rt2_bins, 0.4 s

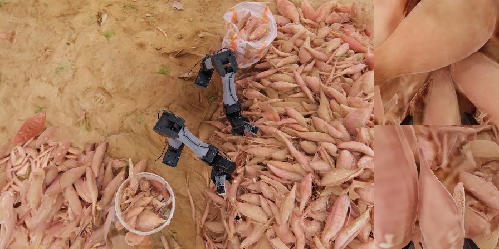R 314 -344 224, 53 -36 -77, -83 -42 -37, 47. L 333 -23 145, 61 -4 -80, -12 -99 -5, 45. Camera 184 -555 1723, -11 28 -96, 93 36 0

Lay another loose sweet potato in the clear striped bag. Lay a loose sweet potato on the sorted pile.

0 123 130 133 128 128 129 190 123 128 134 128 129 129 187
